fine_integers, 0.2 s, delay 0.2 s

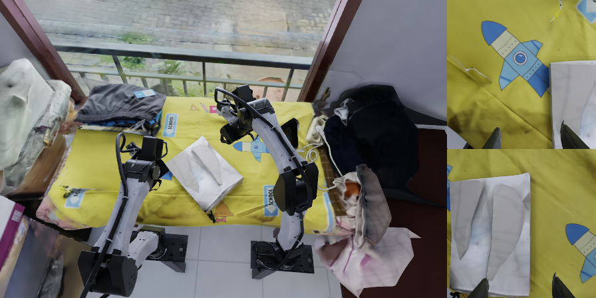R 380 1 195, 18 39 -90, 69 -70 -16, 52. L 229 262 159, 41 24 -88, 69 -71 13, 51. Camera -142 -5 976, 51 2 -86, 7 -100 2
38000,108,19491,-26111,-10154,-4585,5174,22851,26186,15918,-27514,-11696,-7445,5139

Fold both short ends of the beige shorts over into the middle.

38284,-141,19301,-26271,-10166,-4723,5223,22848,26213,15925,-27497,-11693,-7450,5226
